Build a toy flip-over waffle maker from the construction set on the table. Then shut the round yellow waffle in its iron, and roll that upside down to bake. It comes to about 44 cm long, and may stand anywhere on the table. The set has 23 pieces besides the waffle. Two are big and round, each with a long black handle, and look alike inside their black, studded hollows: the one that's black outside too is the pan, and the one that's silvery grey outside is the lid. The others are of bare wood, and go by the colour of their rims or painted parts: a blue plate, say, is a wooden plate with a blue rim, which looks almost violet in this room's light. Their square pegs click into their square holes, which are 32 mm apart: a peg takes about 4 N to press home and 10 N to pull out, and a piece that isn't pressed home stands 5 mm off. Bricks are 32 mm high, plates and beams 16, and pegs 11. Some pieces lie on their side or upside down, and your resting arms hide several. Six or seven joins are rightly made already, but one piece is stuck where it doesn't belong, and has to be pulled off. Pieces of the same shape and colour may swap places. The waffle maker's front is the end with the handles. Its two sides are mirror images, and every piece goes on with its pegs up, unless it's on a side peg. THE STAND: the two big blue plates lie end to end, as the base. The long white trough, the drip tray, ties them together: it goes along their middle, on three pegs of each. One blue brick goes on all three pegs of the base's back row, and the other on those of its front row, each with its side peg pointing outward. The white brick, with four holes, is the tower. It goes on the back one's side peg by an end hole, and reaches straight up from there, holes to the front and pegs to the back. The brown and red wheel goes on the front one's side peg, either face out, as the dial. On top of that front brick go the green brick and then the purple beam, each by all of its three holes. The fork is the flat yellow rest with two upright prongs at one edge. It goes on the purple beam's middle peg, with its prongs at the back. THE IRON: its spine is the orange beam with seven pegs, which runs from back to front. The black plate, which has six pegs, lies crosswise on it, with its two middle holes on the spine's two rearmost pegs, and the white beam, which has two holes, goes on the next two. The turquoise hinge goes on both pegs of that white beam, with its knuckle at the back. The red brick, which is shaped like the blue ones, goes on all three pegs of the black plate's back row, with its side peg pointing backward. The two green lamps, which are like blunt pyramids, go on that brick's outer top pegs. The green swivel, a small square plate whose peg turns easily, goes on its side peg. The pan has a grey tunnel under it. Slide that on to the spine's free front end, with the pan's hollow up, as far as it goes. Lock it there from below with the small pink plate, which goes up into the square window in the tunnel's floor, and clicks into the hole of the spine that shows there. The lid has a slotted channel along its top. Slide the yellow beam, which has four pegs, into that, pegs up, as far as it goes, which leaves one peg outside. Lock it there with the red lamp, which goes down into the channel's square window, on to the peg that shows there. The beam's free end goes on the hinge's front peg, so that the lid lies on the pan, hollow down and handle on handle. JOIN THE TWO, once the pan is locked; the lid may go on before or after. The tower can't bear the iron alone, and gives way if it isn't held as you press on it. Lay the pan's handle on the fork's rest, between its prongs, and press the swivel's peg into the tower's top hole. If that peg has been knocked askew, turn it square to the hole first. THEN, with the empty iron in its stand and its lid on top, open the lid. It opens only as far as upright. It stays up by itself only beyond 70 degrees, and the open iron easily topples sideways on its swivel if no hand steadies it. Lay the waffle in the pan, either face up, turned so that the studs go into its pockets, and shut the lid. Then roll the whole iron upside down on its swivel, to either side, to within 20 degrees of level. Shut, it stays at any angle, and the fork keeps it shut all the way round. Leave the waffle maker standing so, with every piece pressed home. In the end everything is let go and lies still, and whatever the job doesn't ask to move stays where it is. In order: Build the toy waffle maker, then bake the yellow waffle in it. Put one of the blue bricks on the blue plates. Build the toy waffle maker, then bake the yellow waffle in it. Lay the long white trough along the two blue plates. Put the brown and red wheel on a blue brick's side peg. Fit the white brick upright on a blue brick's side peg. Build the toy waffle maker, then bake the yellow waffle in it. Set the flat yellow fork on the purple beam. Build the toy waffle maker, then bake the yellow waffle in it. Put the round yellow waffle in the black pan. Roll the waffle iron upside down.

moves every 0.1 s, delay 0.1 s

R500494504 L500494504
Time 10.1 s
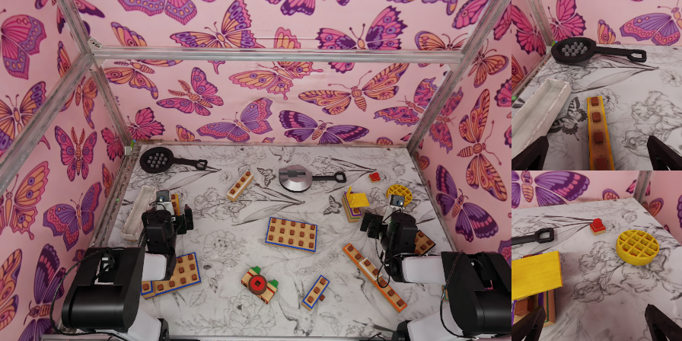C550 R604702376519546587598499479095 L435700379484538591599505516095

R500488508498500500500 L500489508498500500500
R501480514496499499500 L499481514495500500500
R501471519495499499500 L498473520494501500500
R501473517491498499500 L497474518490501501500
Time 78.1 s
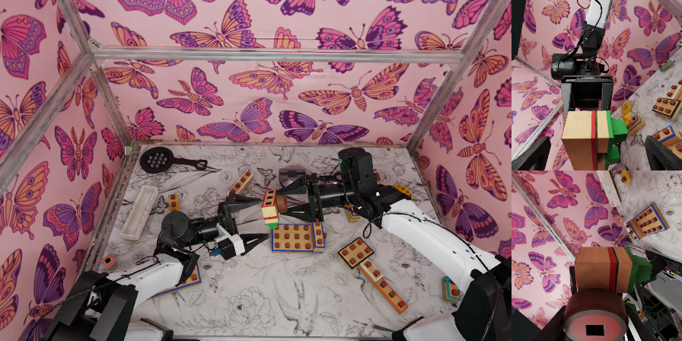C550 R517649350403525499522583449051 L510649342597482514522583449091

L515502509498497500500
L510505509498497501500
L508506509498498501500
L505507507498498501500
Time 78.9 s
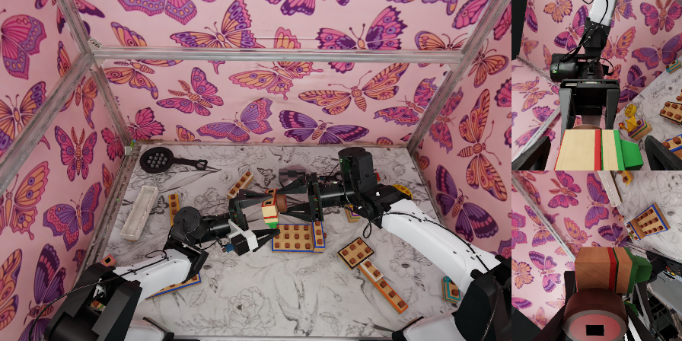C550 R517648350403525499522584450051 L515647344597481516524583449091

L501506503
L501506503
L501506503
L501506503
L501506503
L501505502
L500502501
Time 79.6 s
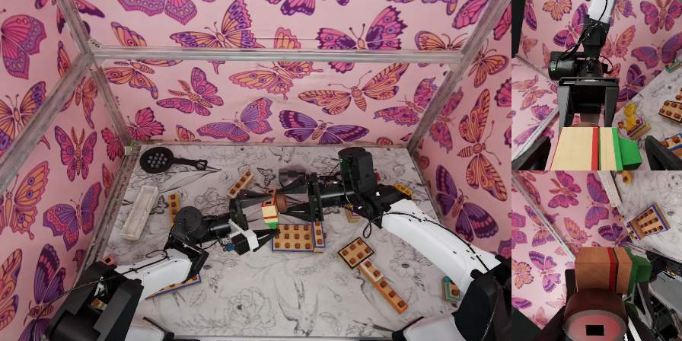C550 R517648350403525499522584450051 L515648344597482517524582449091

hold
hold
L500501500500500500460
L500501500500500500460
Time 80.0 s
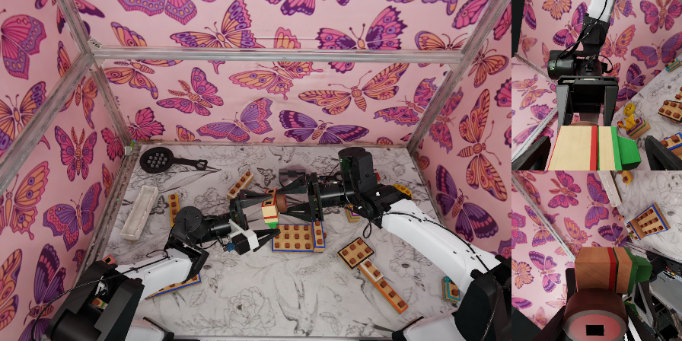C550 R517648350403525499522584450051 L516648344597482517524582449081

L500501500500500500477
L500501500500500500486
L500501500500500500486
L500501500500500500486
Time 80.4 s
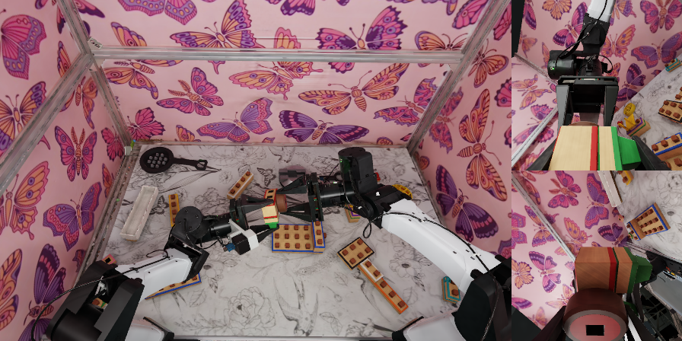C550 R517648350403525499522583450051 L516648344597482517524582449064

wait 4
R502498502 L498502503499498500490
R503496503501501501490 L497504506498497500490
R505494504502502501490 L495506510497495501490
R507493504503503501490 L493509513495493501490
R508491505503503501490 L492511515494492501490
R510489507504504502490 L490513517493491501490
R511488508504504502490 L489515519492490502490
R512487508504505502490 L487517522491488502490
R513486509505505502490 L486518523491488502490
R514485510505505502490 L486519524490487502490
R515484510505505502490 L485520525489487502490
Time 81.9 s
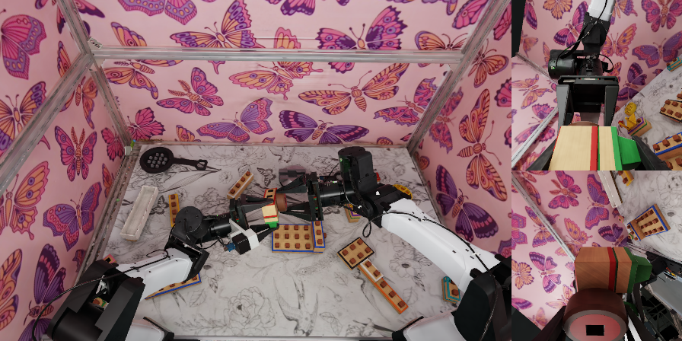C550 R517648351403525499522584450051 L515648345597482518525582449064

R516483510505506502490 L484521526489486502490
R515483510505505502490 L484521526489486502490
R510484503505503502490 L487519520490489502490
R505495487500496500490 L493506500498499501490
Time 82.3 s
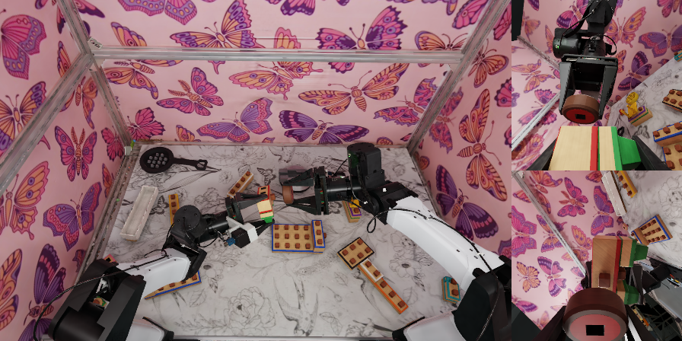C550 R521646356403524506518585450051 L512652351595485528529579446064

R507506479496492499490 L494497487503506499490
R507506480496493499490 L493493478507510499490
R505504483497494499490 L493488471509514498490
R504502487498496499490 L495489476508511498490
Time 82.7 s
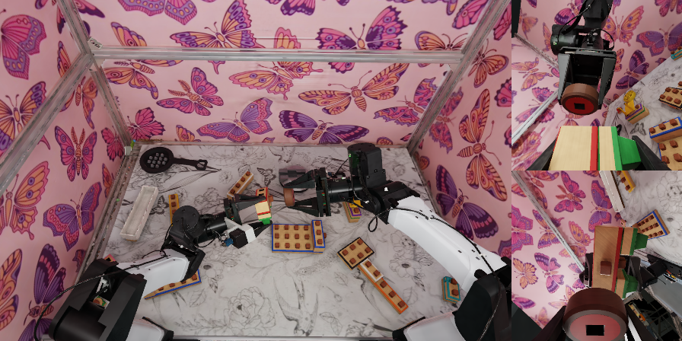C550 R522646353403525502521584451051 L511653349596485525527580446064

R504500489498497500490 L496490482506508498490
R503499490 L497493487503505499490
R503498491 L496496491502503499490
R503498492 L496497493
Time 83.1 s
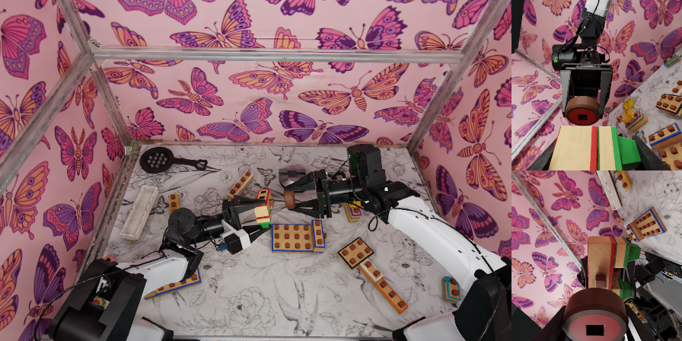C550 R522647352403525500522584450051 L511651346597483518524582448064

R503498492 L496496494
R503498492 L496497494
R503498492 L496498495
R503498492 L496498495
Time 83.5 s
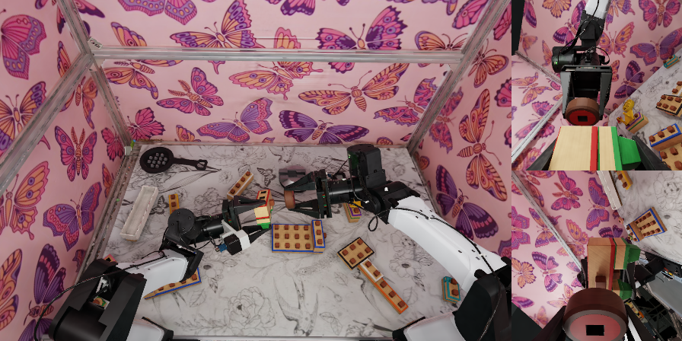C550 R522647352403525500522584450051 L511651345597483517524583449064

R503498492 L496498495
R502499494 L496498495
R502501496 L496498495
R501504498 L497497495
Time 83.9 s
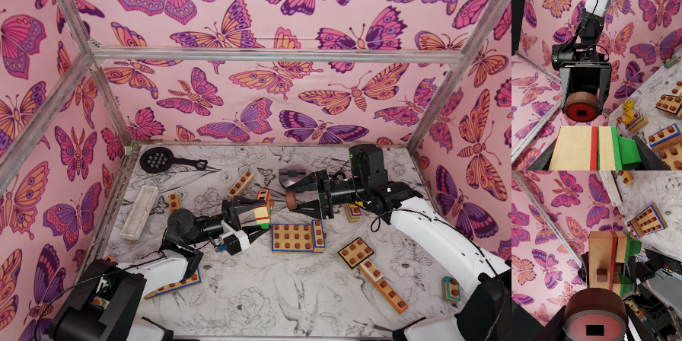C550 R522646351403524499522584450051 L511651345597483517524582449064

R501504499 L497496496
R501504499 L497497496
R500504499 L497496496
R500504499 L497497496
R500504499 L497497496
R500504499 L497497496
R500504499 L497497496
R500504499 L497497496
R500504499 L498497496
R500504499 L498496497
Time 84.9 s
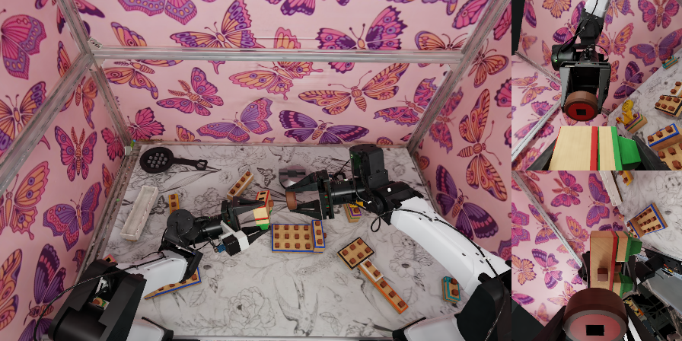C550 R522646350403524499522584450051 L510651345597483517524582448064

R500504499 L498497497
R500503499 L498497497
L499497497
L499497498
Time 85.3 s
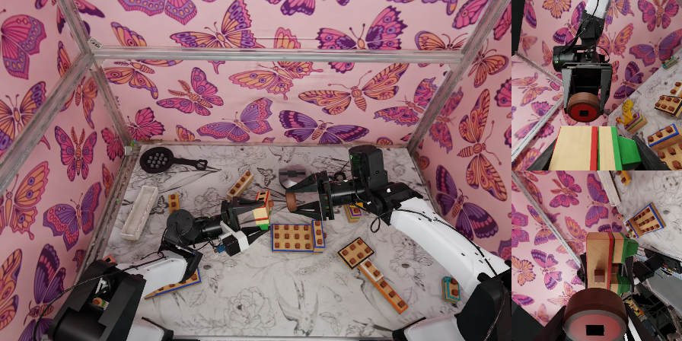C550 R523647350403525498522583450051 L510651345597483517524582448064

L498497498
L498497498
R507501505499502498490 L499497498
R513502509499504497490 L499497498
R523512525495512492490 L499497498
R530520540492519488490 L499497498
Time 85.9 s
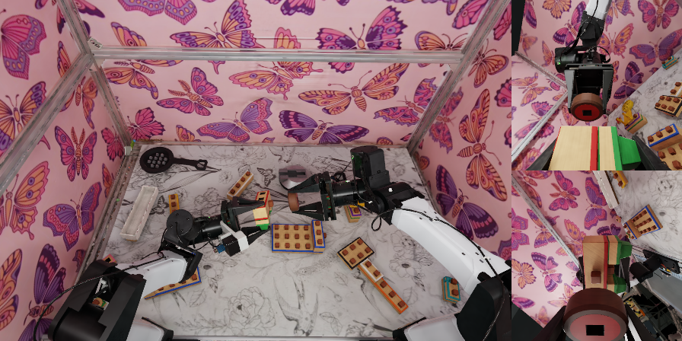C550 R525648351404526500522582447051 L510651345597483517524582448064

R539530551489526482490 L499497498
R546540557486529479490 L499497498
R554548553483531476490 L499498498
R560550548481531475490
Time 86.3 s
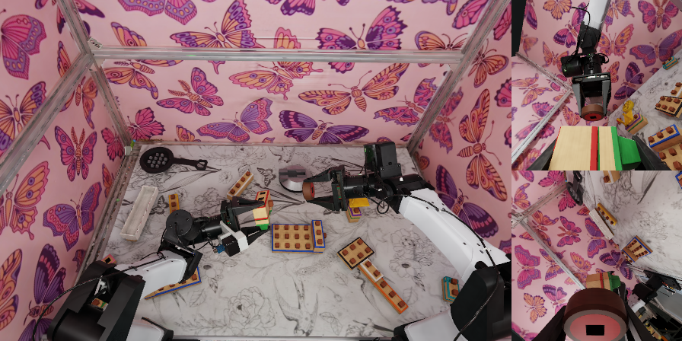C550 R537655365411541519519573434051 L510650344597482516524583449064

R565549539480531475490
R570548533479530475490
R574548523478529474490
R578548517477529474490
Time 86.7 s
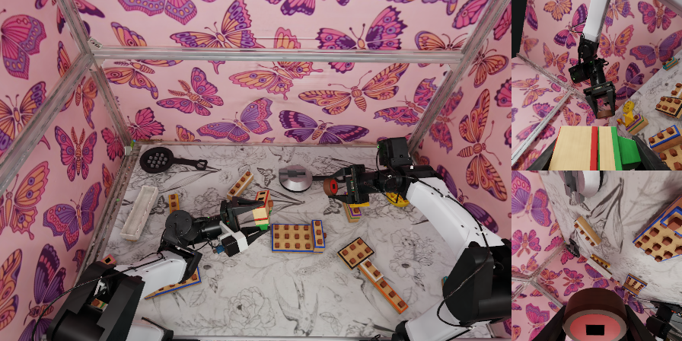C550 R557668377431563534511556418051 L510650344597482516524583449064

R580546507476527474490
R582545500475527474490
R583543491474525474490
R583541484473524474490
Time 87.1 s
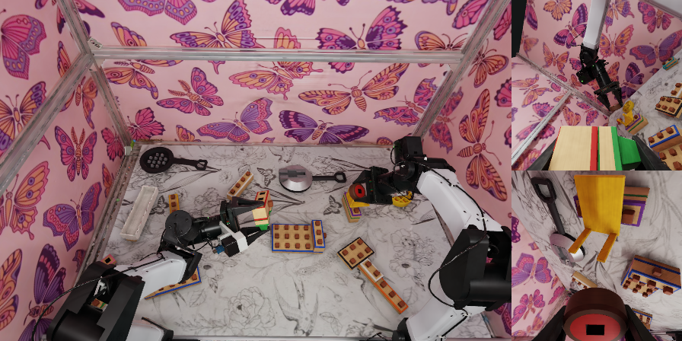C550 R581680380456583534498537407051 L510650344597482516524583449064

R582540475472522474490
R582539470471521475490
R572546467473518477490
R563553467475516480490
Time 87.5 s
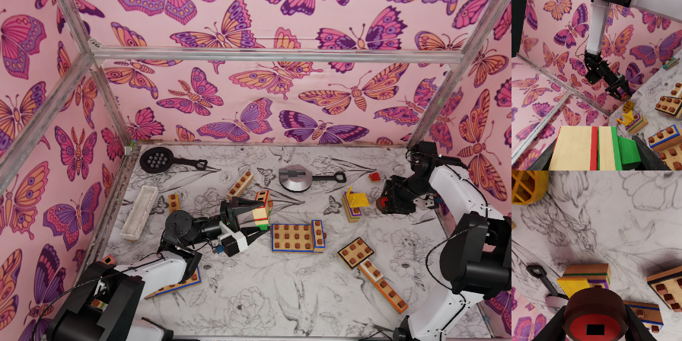C550 R604691376481596520483517403051 L510650344597482516524583449064

R541558474481510485490
R523562480487506490490
R512552490492503493490
R509540497496502495490
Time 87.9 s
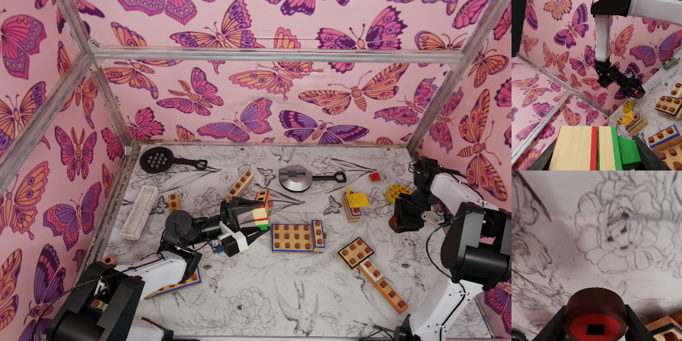C550 R615708368493600505475503403051 L510650344597482516524583449064

R509525501498502495490
R508517499497502495490
R507514496496502496490
R506514494495502496490
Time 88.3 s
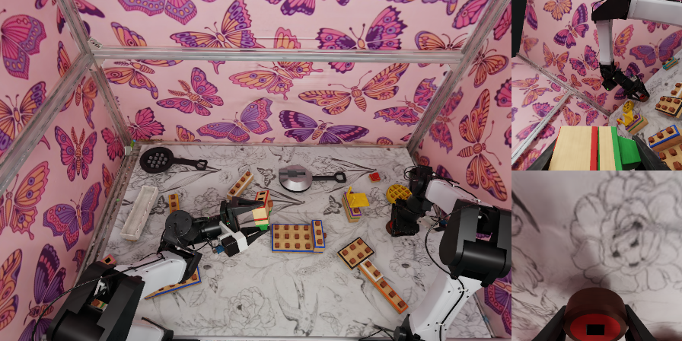C550 R616713369494600507475505403051 L510650344597482516524583449064

R505516492494502497490
R505517490493502497490
R505517490493502497490
R505517490493502497490
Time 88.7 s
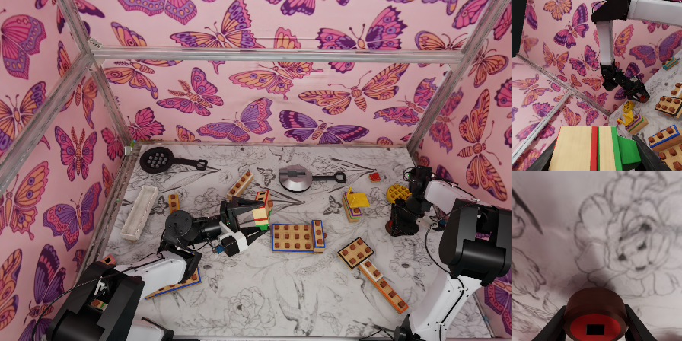C550 R616715370494600508475506403051 L510650344597482516524583449064

R505515490493502497490
R505513490493502497490
R505512490493502497490
R505511489493502497490
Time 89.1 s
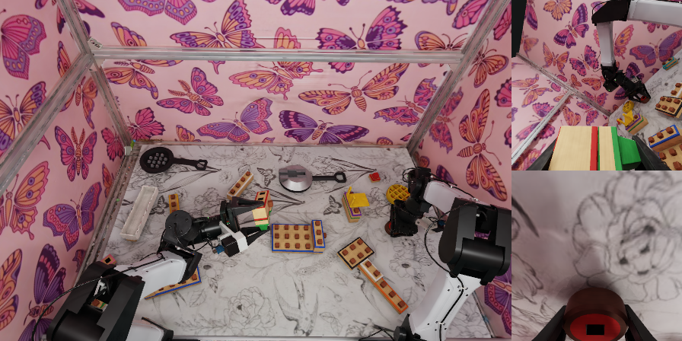C550 R616716370494600508475506403051 L510650344597482516524583449064

R505511489493502497490
R505511489493502497490
R505511489493502497490
R505511489493502497490
R504510490494502497490
R502506492495501498490
R502505492496501498490
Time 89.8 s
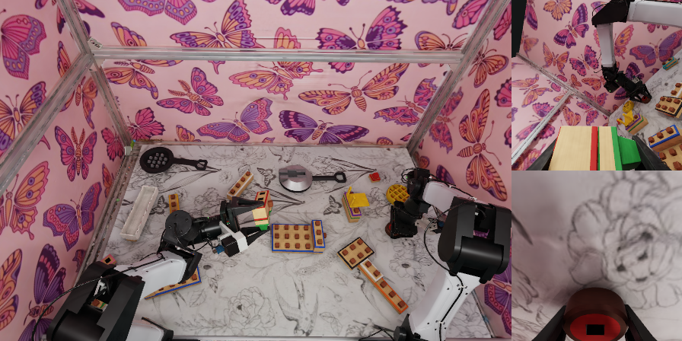C550 R617717369496600506474505404051 L510650344597482516524583449064

R502505492496501498490
R501503495497500499519
R500501498499500500519
R500494498499500500515 L497500504497499499490
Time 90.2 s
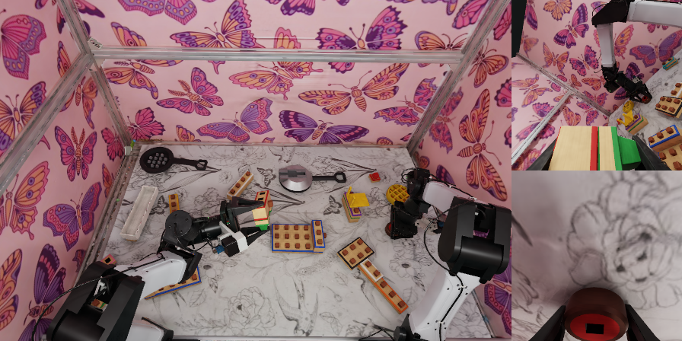C550 R617718369496600506474505404061 L510650344597482516524583449064

R500486499 L495500508494498498490
R499477498 L499499520484494494490
R500468501 L506498530476491491490
R501455503 L511498542468487486490
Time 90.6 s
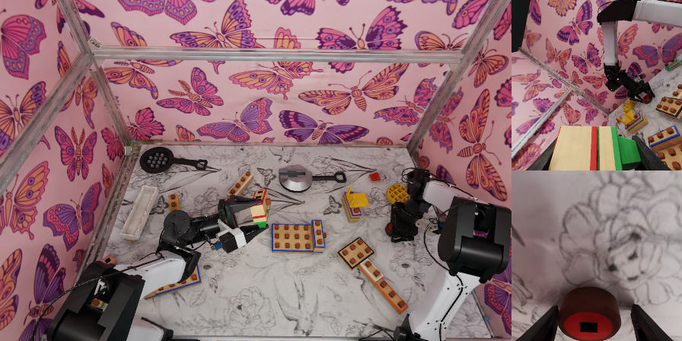C550 R617717368496600503474502404069 L509650346596481520527578444064

R501445502 L514494549465484483490
R483439511505496506500 L513494552463482480490
R464439520506493512500 L511495553462481479490
R443446525506490519484 L509500553461480477490
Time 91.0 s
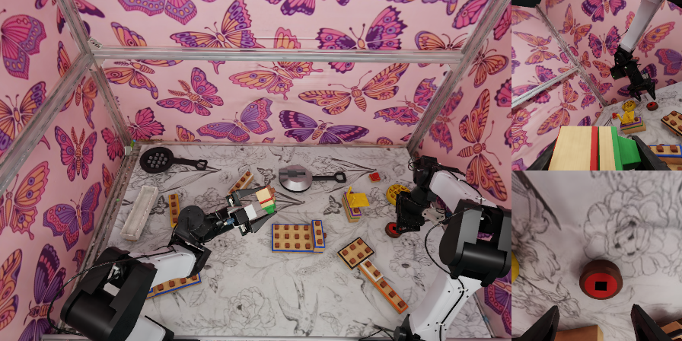C550 R616704372495600506474505403069 L513651358589478539545551426064

R427453525505487525484 L508503551462480476490
R421462520502486528491 L506506549463479475490
R419467516500486530500 L505508546464479473490
R419464512500486530500 L504510542466478472490
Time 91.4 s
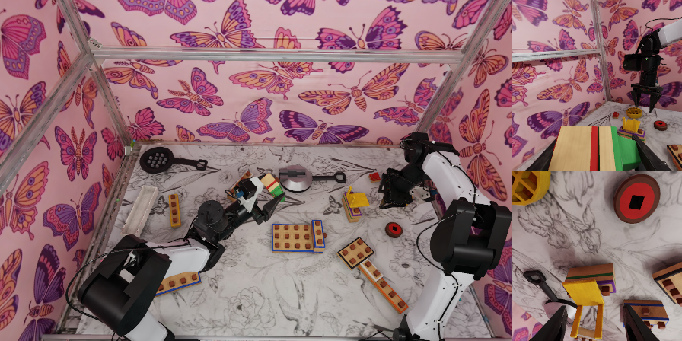C550 R598689382476596513486509401054 L517653370576480562564511424064

R417460509501486531500 L503512539468477471490
R417456504501486531500 L501515534470476470490
R417454499500486532500 L499516531472475468490
R418453493498485533500 L498518525475474467490
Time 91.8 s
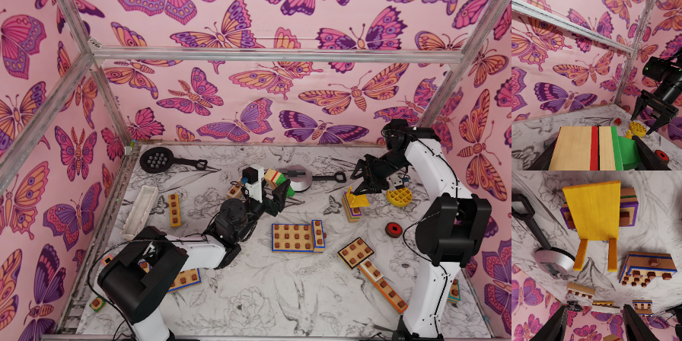C550 R575680388450586510498510401054 L520658380557487581576470442064

R418452490497485533500 L497519521477472466490
R426463485495486531500 L496520514480471465490
R434475481494487529500 L495521510482470465490
R450492483494492521500 L493519505486472468490
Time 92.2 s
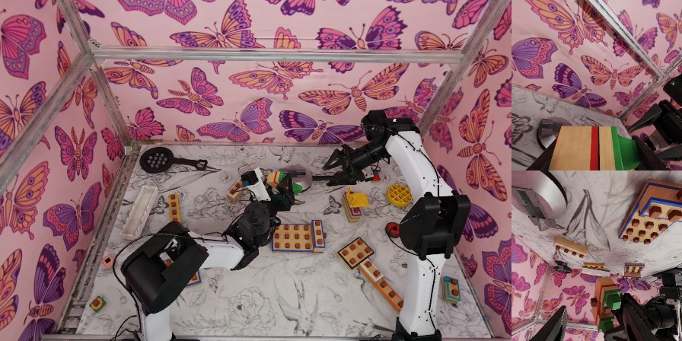C550 R553669387429570501510511401054 L521665385532494595571436472064

R461505488496496515500 L493518501489474472490
R470507495499498510500 L493514499493478478490
R475497499503499508500 L495512498496482483490
R481483503506499508500 L496508499497488490490
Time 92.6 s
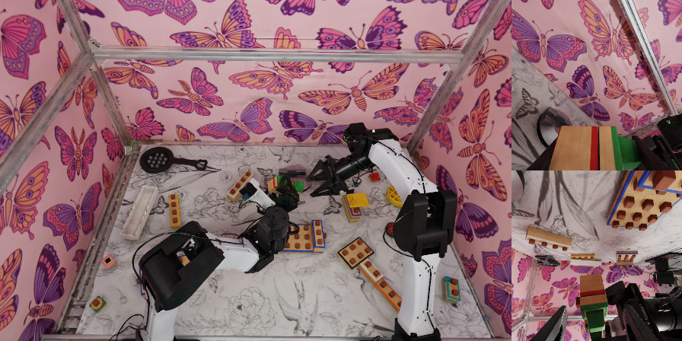C550 R542677382423563491514502401054 L520669384508499600555417495064

R487479501506500507500 L498506500498493495490
R491478499505500507500 L501503501499496498490
R492478497504499506500 L504501501
R492477497504499506500 L506501501
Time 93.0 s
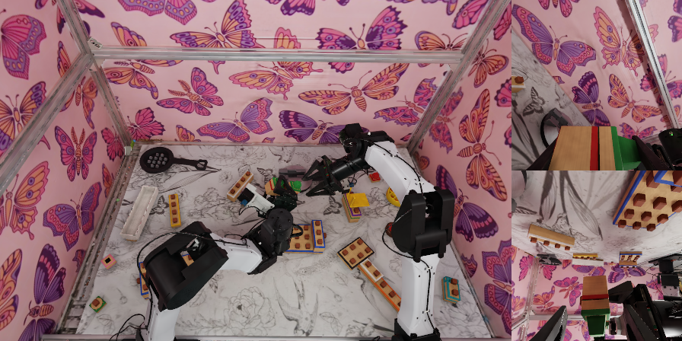C550 R540678384422562492513504401054 L518671384500500600550413500064

R492477497504498506500 L507501501
R492477497504498506500 L507501501
R492477497504498506500 L508501501
R492477497504498506500 L508501501
R492477497504498506500 L508502501
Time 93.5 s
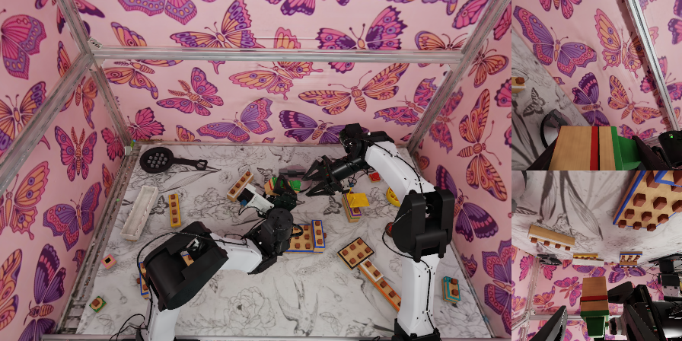C550 R540678384422562493513504401054 L517670384499500600549413501064

R493478497504499505500 L508502500
R495481497503499504500 L507502500
R498488498502500503500 L507502500
R499495500 L508502500
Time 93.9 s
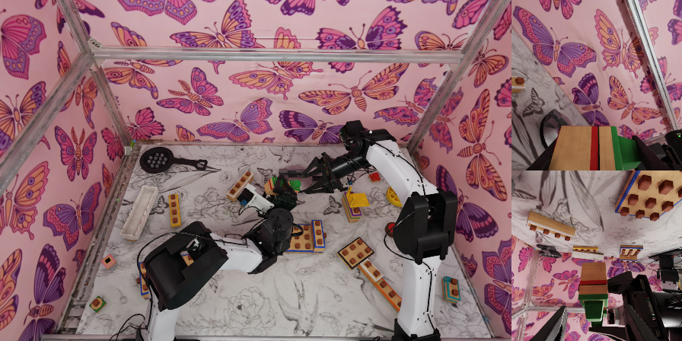C550 R538673383419559493514508401054 L517670384499500600549413501064

L508502500
L508502500
L508503500
L508502500
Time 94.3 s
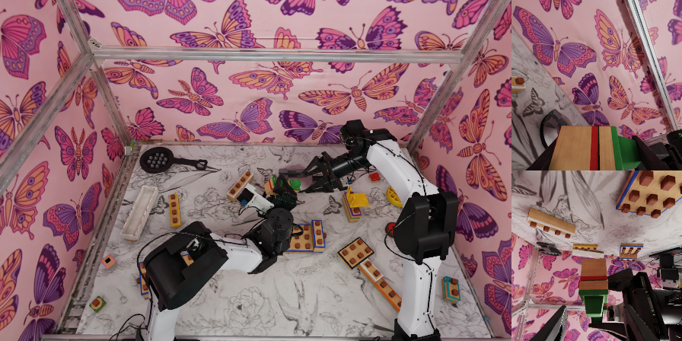C550 R538672383419558493514508401054 L517670384499500600549413501064

L507502500
L505502501
L505502501
L505502501
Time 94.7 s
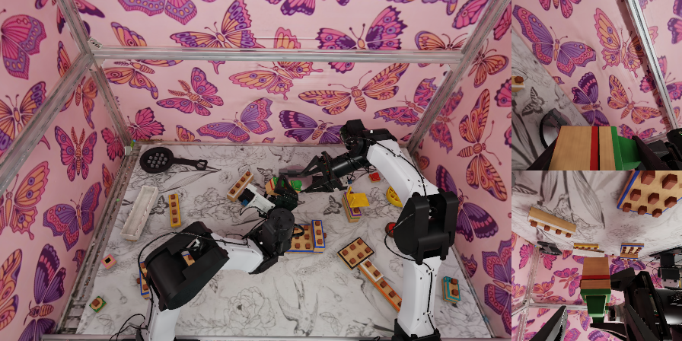C550 R538672383419558494514509401054 L518670384499500600549413501064

L504502500
R501502499 L503502499
L501501500
hold
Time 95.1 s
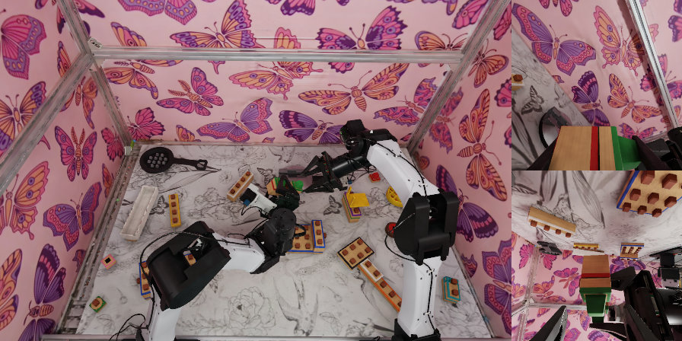C550 R538672383419558494514508401054 L519671384500501600549413501064

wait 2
R491504499501497499500
R482508498502494498500
R476512497502494499500
R474517499501496499500
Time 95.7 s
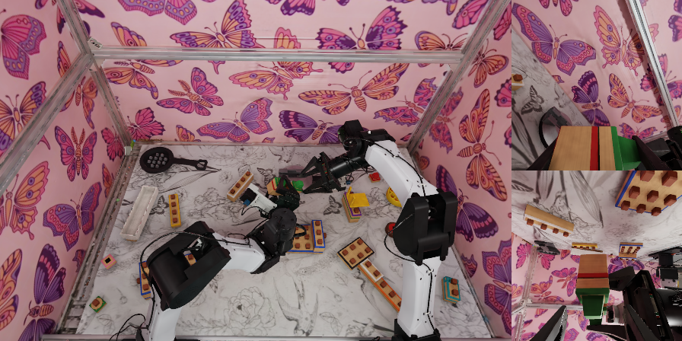C550 R536672382419558492516509402054 L519671384500501600549413501064

R481521502
R486523504
R490520505
R492517505
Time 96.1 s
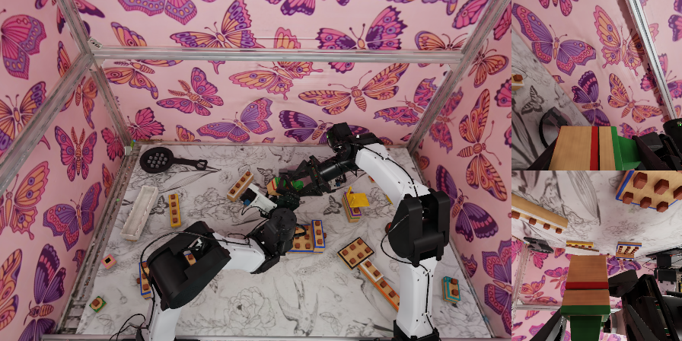C550 R530674380419557490519510402054 L519671384500501600550413501064

R494516504
R497515503499500497500
R498514503499500497500
R499514503499500497500
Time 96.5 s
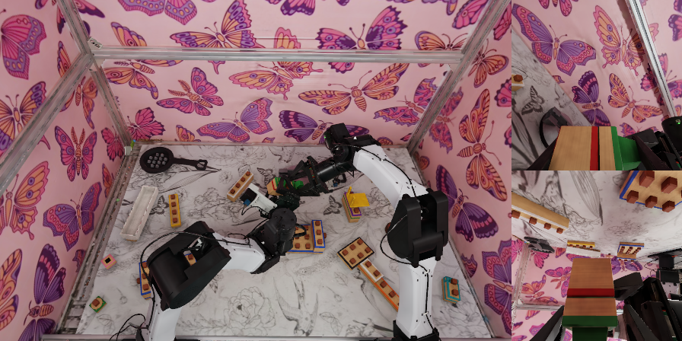C550 R528675381418557491518511402054 L519671384500501600550413501064

R499514503499500497500
R499514502499500497500
R499514502499500497500
R499514502498500497500
R499513502499500497500
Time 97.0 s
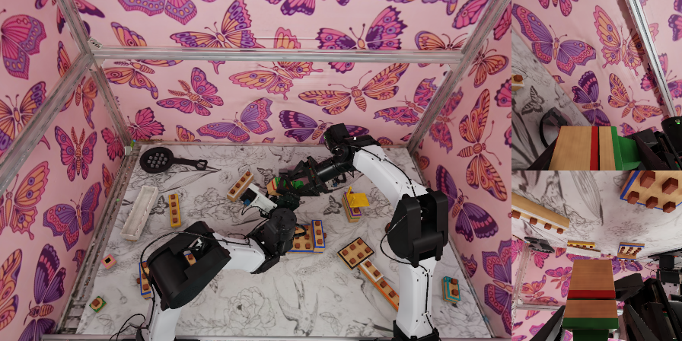C550 R528675381418557491518511402054 L519671384500501600550413501064

R499513502499500497500
R499513502499500497500
R499513502498500497500
R499513502498500497500
R499512502498500497500
R499512502498500497500
R499512502498500497500
R499512502499500497500
R499512502499500497500
R500511502498500497500
R500511502
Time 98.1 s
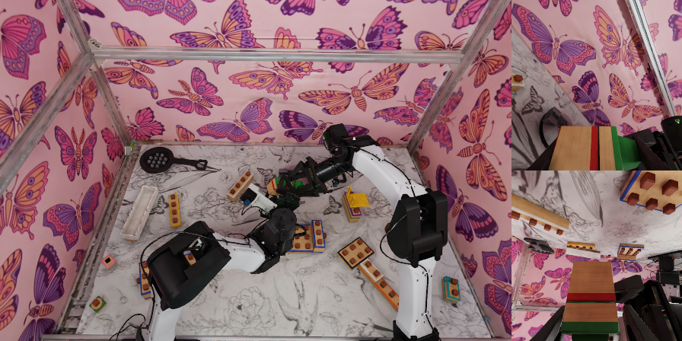C550 R528676381419558491519511402054 L519671384500501600550413501064

R500510503
R500509503
R500507503
R500506503
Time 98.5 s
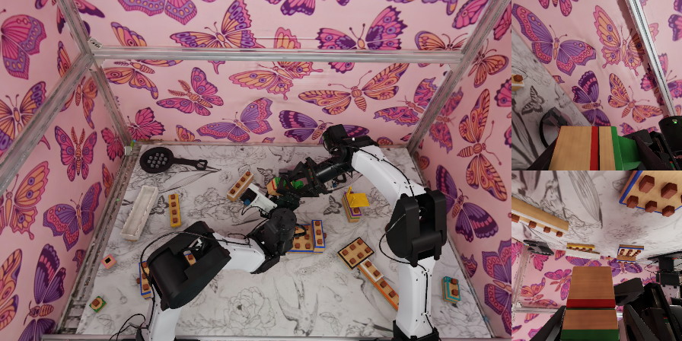C550 R528677381419558491519510402054 L519671384500501600550413501064

R500506503
R500507503
R500507503
R500506502
R500504501
